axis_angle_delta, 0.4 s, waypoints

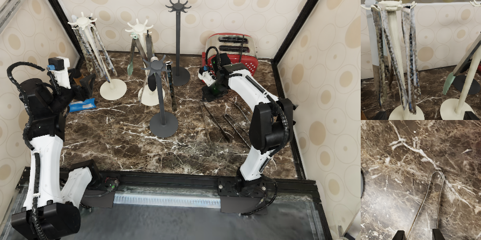R 367 -152 122, 20 29 -93, 54 -83 -14, 26. L 301 310 322, 96 -25 -14, -25 -97 1, 73. Camera -158 -40 862, 48 0 -88, 4 -100 2

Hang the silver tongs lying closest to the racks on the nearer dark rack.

right position: -0.9 -1.8 -2.8; rotation: -0.74 0.54 -0.39 14.0; gripper: 2.6
left position: 0.0 0.0 0.0; gripper: 7.2
